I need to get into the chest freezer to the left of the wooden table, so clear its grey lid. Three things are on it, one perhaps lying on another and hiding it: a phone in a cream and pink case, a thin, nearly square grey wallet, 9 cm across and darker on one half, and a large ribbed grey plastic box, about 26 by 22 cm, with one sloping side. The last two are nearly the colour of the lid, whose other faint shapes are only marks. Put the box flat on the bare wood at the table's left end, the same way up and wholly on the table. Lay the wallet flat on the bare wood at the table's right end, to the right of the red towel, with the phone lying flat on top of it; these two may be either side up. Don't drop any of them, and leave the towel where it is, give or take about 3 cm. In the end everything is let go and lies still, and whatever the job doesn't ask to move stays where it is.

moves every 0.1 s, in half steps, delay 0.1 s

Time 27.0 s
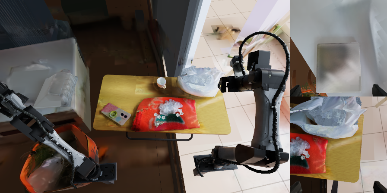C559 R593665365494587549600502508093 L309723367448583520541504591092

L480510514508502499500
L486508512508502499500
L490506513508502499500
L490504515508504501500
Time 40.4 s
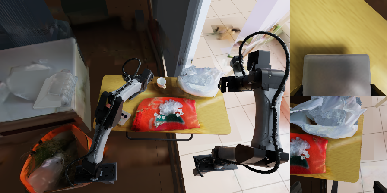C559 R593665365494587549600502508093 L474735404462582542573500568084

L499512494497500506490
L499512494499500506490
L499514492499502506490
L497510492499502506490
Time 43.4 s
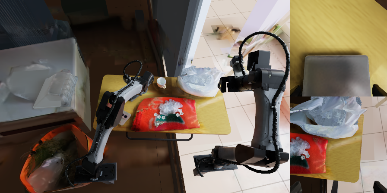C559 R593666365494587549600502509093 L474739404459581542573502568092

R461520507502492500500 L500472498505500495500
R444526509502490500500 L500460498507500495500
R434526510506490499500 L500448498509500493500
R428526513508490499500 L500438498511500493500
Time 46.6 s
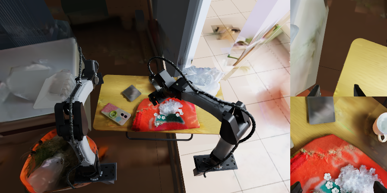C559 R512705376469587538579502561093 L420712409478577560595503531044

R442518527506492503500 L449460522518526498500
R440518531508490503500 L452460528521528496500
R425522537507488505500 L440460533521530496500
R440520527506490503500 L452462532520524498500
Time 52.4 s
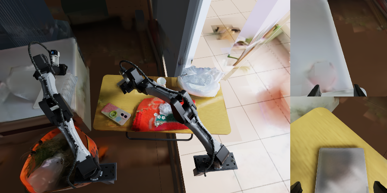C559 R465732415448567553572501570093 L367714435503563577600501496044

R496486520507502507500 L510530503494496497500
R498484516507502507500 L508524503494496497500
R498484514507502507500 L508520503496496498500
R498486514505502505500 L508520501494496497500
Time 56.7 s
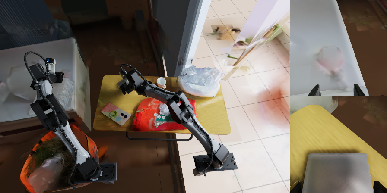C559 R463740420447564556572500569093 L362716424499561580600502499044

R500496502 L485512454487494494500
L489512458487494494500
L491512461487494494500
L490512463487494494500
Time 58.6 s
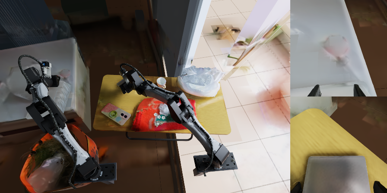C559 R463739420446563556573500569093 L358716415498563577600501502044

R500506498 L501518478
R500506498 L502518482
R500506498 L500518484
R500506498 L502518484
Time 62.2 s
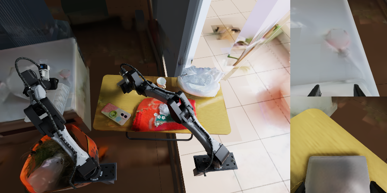C559 R463739420446563557573501569084 L358715410497565576600500503044

R516406486505500505490 L497416496511500507500
R527388475503500504490 L490408483508496503500
R538372466505502505490 L484406466510496503482
R540354467507502507490 L479404459511496505482
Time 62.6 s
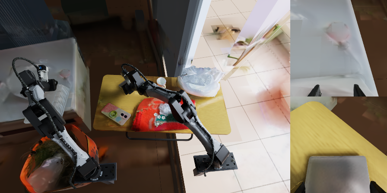C559 R468738416449567554573500568084 L357714404497570572600498506040

R520358486512502514490 L484408480517500508490
R515350494516504516490 L489408491521502513500
R528362489516506516490 L493412493524506515500
R550374474514508514490 L490416483526506517500
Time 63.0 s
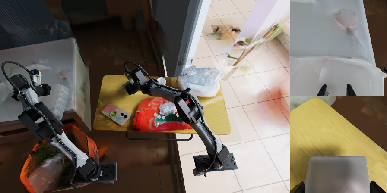C559 R474731411451570552573501568084 L354713394496574567599493514026

R558370473516510514490 L483412478528508520500
R537366490522510519490 L480406496532510522500
R537368496526510521490 L482406500534512522500
R545380493526512521490 L488410499534514522500
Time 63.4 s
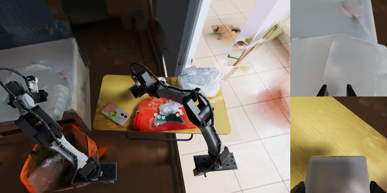C559 R485727403455573551575501566084 L352714383494575565598492518026

R560392483522514519490 L485412490534514522500
R543392495522512519490 L481406504533512526500
R540386499526512521490 L477408503533512526500
R545388495526512521490 L480410502533514526500
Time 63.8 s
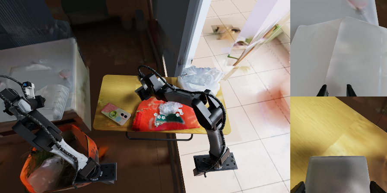C559 R495724397457573553578500562084 L351714374494575565597490520026

R560396483524514519490 L479412491533514526500
R545396493524512517490 L476410499533514528500
R543396495524512519490 L476410499533514528500
R547402492524512517490 L478412499533514528500
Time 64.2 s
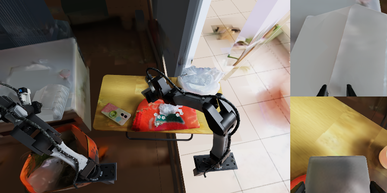C559 R506721392459572556581500559084 L348714366493575566597490522026

R565410482522514517490 L477416489531514528500
R549410492522512517490 L478416499531514528500
R547410494524512517490 L476416501529514528500
R551414492524512515490 L480418498529516528500
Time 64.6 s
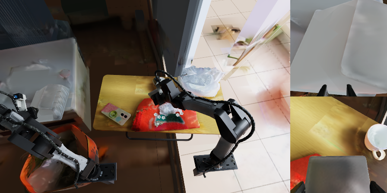C559 R516718387462572558584500555084 L346713358491573568597490523026

R567422482521514513490 L479422489527514527500
R552424490521512513490 L480422496527514527500
R553428492521514513490 L481422504527514527500
R562438487519514512490 L483422510525516527500
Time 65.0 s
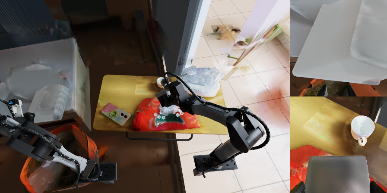C559 R526715382464570562586500550084 L344713350490572569596490525026

R577446481517516510490 L481424506525514527500
R560442489519514510490 L481424510525514527500
R556444491519514510490 L482424516525514527500
R560452489517514508490 L485424522525516527500
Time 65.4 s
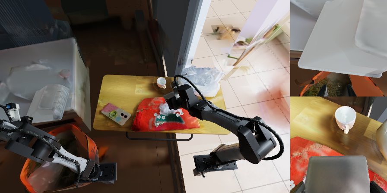C559 R537714378468569565590500544084 L343713345490572569596490525026

R577460483517518508490 L485424524523516527500
R562458489517514508490 L485424526523514529500
R559460493517514508490 L484424532523514529500
R563466496517516506490 L483424536523514529500
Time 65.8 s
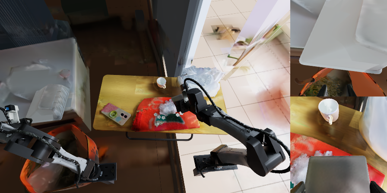C559 R549715374473569568593500537084 L343713343490571569596489524026

R574472489515516506490 L483424536523514529500
R556470491515512506490 L483426536523514529500
R553470494517510506490 L481424538523512529500
R557478497518510504490 L482430536521512527500
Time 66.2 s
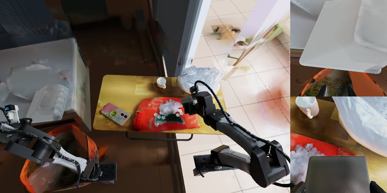C559 R561716371480568570597501526084 L343711343490570571597490523026

R571484497518514504490 L480444530517508522500
R552476502518510502490 L481464522512506516500
R550474504520508502490 L486480514507504511500
R554478505520508502490 L493490509503502506500
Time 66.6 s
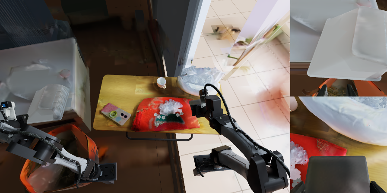C559 R573720369488569571599501516084 L341704346487563576598497519026

R570484503520514502490 L496498503
R549476510522508501490
R545474514524506501490 L498504498
R550476516526506499490 L500504498
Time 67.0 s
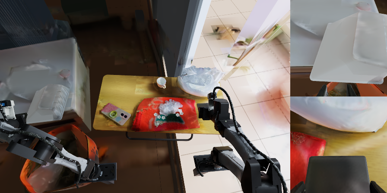C559 R585725366495571570600501505084 L341703347486562577598500518026

R567482514526510499490 L500504498
R546474518525506497490 L500504498
R529482524527500495490 L500504498
R519492528527496495490 L500504498
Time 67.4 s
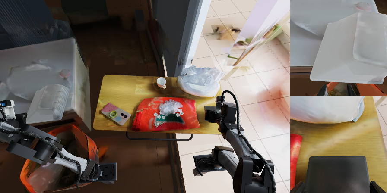C559 R595729364502571571600503495084 L341703347486562577598500518026

R519504525525496495490 L500504498
R517486528525498495490 L500504498
R510472537529494493490 L500504498
R503472539529494493490 L500504498
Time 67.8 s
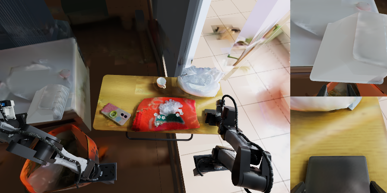C559 R598737362502571570600503493084 L341703347486562577598500518026

R502482532525494493490 L500504498
R501482528523494493490 L500504498
R499486522519496494490 L500504498
R498486516515496496490 L500504498
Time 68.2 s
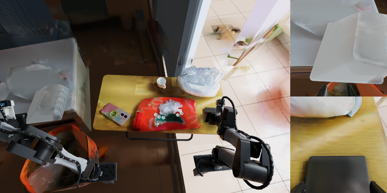C559 R598738365503567574600502494084 L341703347486562577598500518026

R496490514512496497490
R495494509510496497490 L500504498
R495500507510496497490
R495500505508496499490
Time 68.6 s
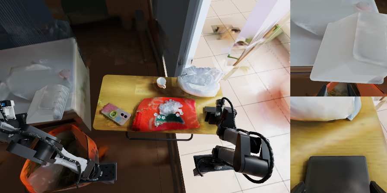C559 R599738367503564576600502494084 L340703347486562577598500518026

R494498501504496498490
R492498497
R492498497
R492498497
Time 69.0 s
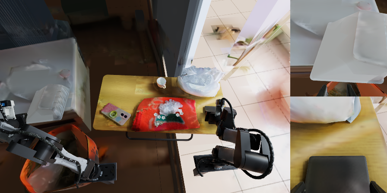C559 R599739368504563578600501494084 L340703347486562577598500518026

R494498497
R494498497
R495498495
R494500497
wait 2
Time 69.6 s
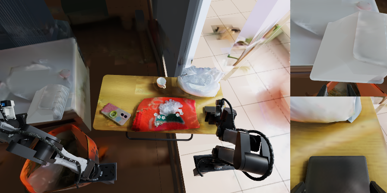C559 R599738367503563578600501495084 L340703347486562577598500518026

hold
R500500500500500500514 L498504500500498498500
R500500500502500500510 L498504500502498496500
R500494500504500500509 L494508501505494493500
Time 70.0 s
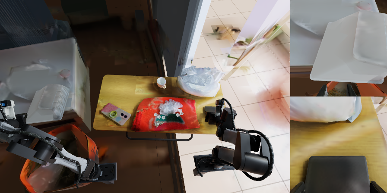C559 R598739366503563577600501496088 L340703347486562577598500519026

R503478508510500497500 L490512503507492489500
R504462515517500496500 L487518505512488485500
R504454517521500494500 L483524506514486482500
R506446519527502495500 L479532504519484476500
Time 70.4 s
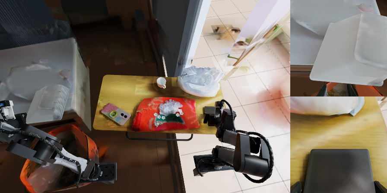C559 R598739365502564577600501496092 L340704347485561577597496522026

R506442517527502493500 L475532505521480474500
R506436517531502494500 L473532503526480471500
R508426521535502492500 L473530505528478469500
R506420519527502493500 L473528505530480469500
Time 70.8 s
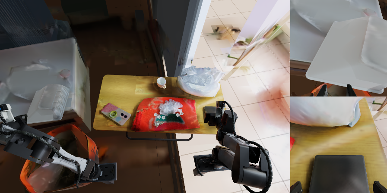C559 R598734365503556583600500496092 L337709347484558580593482532026

R506414517521502494500 L475528503530480467500
R490402517508496497500 L477524503530480467500
R474398519498492498500 L480522502530482467500
R476426513494494497500 L486514502523488477500
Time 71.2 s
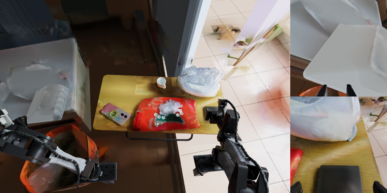C559 R596723367502549587600498499092 L334714347483551584584463539026

R461460505482492498500 L488514503523490479500
R448484500474490497500 L490516501523490477500
R449476506478490497500 L492518499521490478500
R448466512482492496500 L492522497521490476500
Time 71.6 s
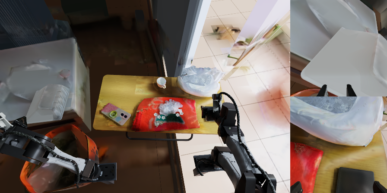C559 R586718367491558581599498512092 L332716347483546587576451541026

R446466514482492496500 L492520497521490476500
R450466514484494496500 L492518497521492478500
R444462515488492497500 L495518495519492478500
R440464511490492497500 L495518495519494478500
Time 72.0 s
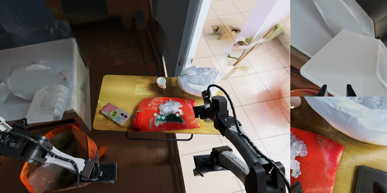C559 R575717366484570569597499523092 L332719346482542589567439542026

R430464512490488497500 L497518496521494478500
R424462509492488497500 L499520494521494476500
R424462509496490498500 L501522492521494476500
R423464507498488498500 L501518492519494476500
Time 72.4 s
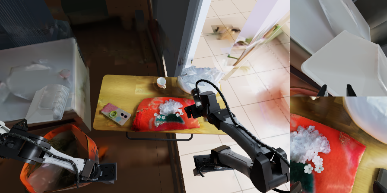C559 R561716364477578558594500535092 L331722345482537591557429540026

R450468512 L500512496516496484500
R450468512504496498500 L502510496516498484500
R440466511506494499500 L503514494516498482500
R420464508506490499500 L503518490519496478500
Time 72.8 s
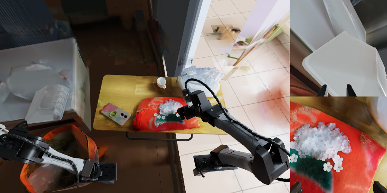C559 R551716361474582551590501544092 L331723344482534593549421538026

R440464513508494501500 L505518493514498482500
R442464513510496501500 L507516493514498482500
R434466510510494501500 L507512493516498482500
R416464508508490501500 L507516491517498480500
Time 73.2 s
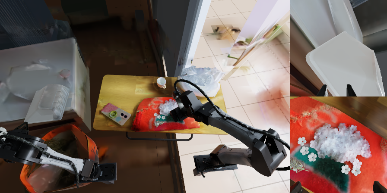C559 R541716359471584546585500553092 L332725343483530594539415535026

R434466512510492503500 L507518491514498484500
R436466514509494505500 L507516491514500482500
R430466510510492503500 L509514491516500482500
R412466507508488503500 L511516489517500478500
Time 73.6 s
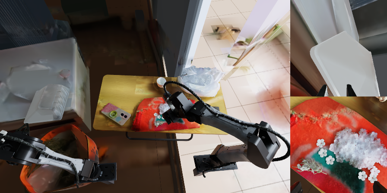C559 R530715356468585541579500561092 L332727342483527595530410531026

R428466509509492505500 L511516491514500484500
R432468510507492505500 L513514492514500482500
R425470507507490505500 L513512490514500482500
R407468505507486505500 L516514488515500478500
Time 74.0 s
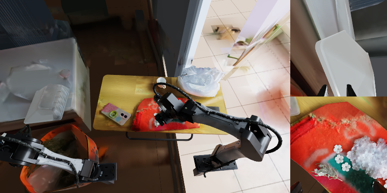C559 R519715353466586537574500568092 L334729341484523596520406526026

R425470505507490505500 L511514489512502483500
R427472505505490505500 L511514491512502483500
R421474504505488505500 L513514494514502484500
R403474502503484504500 L515516492514502482500
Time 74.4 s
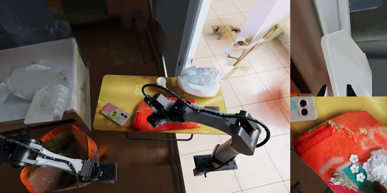C559 R508714351464587533568500574092 L335730340485520597510403522026

R421476500505488505500 L513514492512502487500
R423480505505488505500 L511512495511502489500
R420486510503488504500 L508510499513502492500
R400488512503484504500 L510514499513502490500
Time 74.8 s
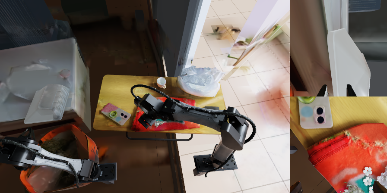C559 R497714350463588529562500579092 L336732339486517598502402517026

R422488511505488507500 L510514499511502491500
R424494515505490505500 L510508503511504495500
R421498523505490505500 L507506509512504499500
R399500532505490507500 L508510513514504502500
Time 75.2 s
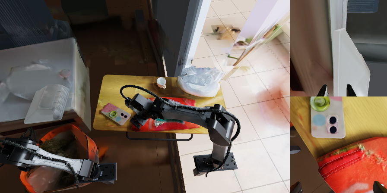C559 R486716350462589525557501582092 L336734339486513598497401513026

R425500523505492507500 L507510511512504501500
R432506526505494505500 L509502511509504505500
R429508534505496507500 L509494511507504507500
R412514548507498509500 L509496511507504507500
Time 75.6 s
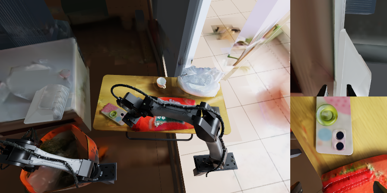C559 R476720353462589523554501584092 L336736340485509598495400509026

R416524548507498507500 L509504509505504505500
R428522546505498505500 L509508505504504502500
R441514541505500505500 L507504505
R454502533507500507500 L506502503503504504500
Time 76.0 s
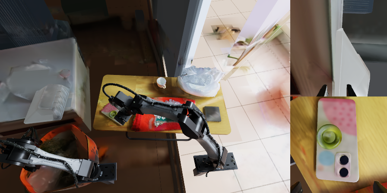C559 R465726358461589523553501585092 L336735341485507599496400507026

R462498530507500507500 L508502503502504504500
R464498528507500505500 L506504503
R462498530507500505500 L504502502
R467502526505500505500
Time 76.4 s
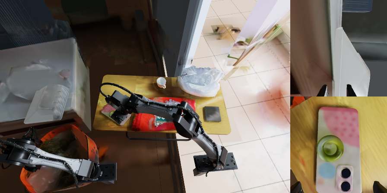C559 R460728360460589523552501585092 L337736341487506599497400506026

R473502523505500505500
R477498521505500505500
R475496523505500505500
R473494525507500505500
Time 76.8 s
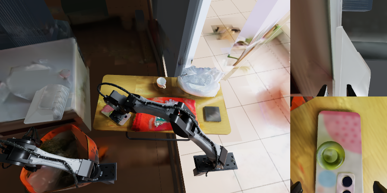C559 R458730361461589522552501585092 L337736341487506599497400506026

R473496527507502507500
R479498522505502505500
R483496520505502505500
R485492520505502505500
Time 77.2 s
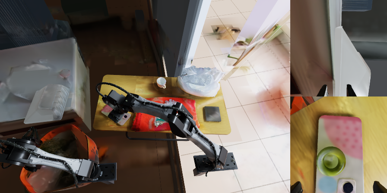C559 R456730362460589522552501586092 L337736341487506599498400506026

R488490519505502505500
R485490520507502507500
R486492518507502507500
R488494519505502507500
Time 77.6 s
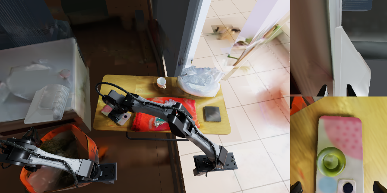C559 R455730362460589522552501586092 L337736341487506599499400506026

R488494517505502505500
R492494513
R497494508
R500496504
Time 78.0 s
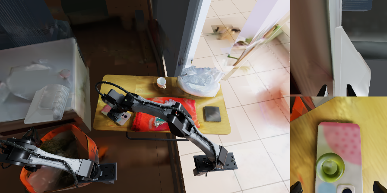C559 R454730364459588524552502585092 L337736341487506599499400506026

hold
hold
hold
hold
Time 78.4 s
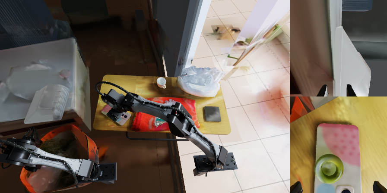C559 R454730364459588525552501585092 L337736341487506599498400506026

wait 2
R493514507 L499498510
R484530516 L497498522
R486534514 L496498532
R495536509 L494500535
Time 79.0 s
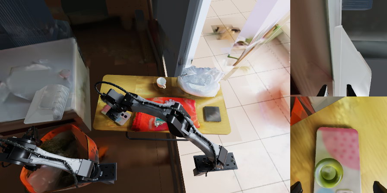C559 R452731366458587526552500585092 L337736343489506599499400506026

R502528502 L490502531
R500520502 L489500525
R500522502 L488500517
R500526500 L488500513
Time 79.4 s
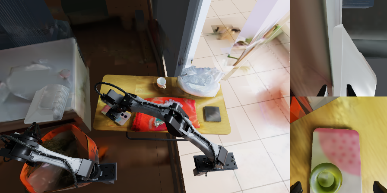C559 R451733366458587526552500585092 L338736349490506599499400506026

R502532500 L489500509
R504538498 L491500505
R506540499 L492498501
R506540499 L492496501
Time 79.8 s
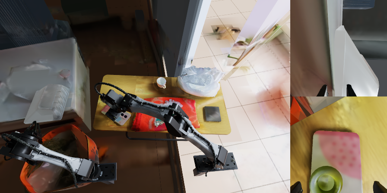C559 R451734367457586526552500585092 L337736350489507599498400507026

R506536499 L492496499502496500488
R504534498 L494496499502496500488
R506534499 L496496502502498500492
R506534499 L496496503
